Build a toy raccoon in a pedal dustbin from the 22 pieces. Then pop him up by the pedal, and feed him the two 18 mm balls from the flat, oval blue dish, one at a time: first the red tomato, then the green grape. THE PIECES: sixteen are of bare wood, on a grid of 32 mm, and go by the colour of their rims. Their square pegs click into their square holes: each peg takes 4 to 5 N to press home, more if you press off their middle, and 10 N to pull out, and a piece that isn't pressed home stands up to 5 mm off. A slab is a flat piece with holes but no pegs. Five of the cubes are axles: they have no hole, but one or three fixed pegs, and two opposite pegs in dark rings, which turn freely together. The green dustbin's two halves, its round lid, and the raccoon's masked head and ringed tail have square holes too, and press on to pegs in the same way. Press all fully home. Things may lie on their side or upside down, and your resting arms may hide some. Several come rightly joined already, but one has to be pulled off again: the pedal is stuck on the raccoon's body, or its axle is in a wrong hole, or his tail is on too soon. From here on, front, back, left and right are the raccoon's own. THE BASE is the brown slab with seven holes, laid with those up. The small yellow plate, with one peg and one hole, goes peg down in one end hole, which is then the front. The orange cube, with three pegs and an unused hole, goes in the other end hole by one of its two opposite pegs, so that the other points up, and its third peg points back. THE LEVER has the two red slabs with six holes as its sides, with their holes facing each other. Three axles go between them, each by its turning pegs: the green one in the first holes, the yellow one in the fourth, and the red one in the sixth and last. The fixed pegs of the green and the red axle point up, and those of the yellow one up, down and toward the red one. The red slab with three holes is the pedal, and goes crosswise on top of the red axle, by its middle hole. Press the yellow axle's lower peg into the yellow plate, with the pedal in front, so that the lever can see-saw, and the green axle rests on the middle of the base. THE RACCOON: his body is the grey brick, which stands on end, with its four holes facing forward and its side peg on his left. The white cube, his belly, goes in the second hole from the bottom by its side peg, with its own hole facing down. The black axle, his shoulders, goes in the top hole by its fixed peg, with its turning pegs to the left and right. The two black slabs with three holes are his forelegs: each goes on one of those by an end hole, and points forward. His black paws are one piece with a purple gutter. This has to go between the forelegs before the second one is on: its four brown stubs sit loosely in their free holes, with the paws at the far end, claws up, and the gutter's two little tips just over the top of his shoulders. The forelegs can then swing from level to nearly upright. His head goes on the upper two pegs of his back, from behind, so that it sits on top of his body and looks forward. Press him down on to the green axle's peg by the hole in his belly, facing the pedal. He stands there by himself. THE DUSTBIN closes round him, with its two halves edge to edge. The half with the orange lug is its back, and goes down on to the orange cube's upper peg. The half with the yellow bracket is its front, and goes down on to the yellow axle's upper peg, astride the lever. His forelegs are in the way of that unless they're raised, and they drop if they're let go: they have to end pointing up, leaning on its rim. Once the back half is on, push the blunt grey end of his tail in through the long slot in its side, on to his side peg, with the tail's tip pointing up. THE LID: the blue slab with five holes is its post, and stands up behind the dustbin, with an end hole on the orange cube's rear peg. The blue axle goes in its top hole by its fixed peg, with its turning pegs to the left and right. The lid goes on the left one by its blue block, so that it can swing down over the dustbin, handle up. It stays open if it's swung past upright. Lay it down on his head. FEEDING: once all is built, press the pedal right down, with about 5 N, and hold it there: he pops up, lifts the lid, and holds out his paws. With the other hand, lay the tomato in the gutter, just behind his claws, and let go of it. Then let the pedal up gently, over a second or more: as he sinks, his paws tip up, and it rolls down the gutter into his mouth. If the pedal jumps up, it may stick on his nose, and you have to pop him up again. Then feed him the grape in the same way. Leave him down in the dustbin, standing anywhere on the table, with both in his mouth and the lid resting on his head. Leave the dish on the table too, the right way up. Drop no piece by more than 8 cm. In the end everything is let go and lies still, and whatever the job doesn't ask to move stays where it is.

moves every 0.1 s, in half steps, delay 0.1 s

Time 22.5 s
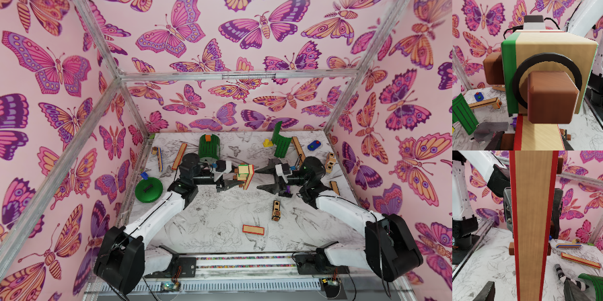C552 R524656342400498497498480598058 L513650343600505503502518402042

hold
hold
hold
R484500501
R468500504
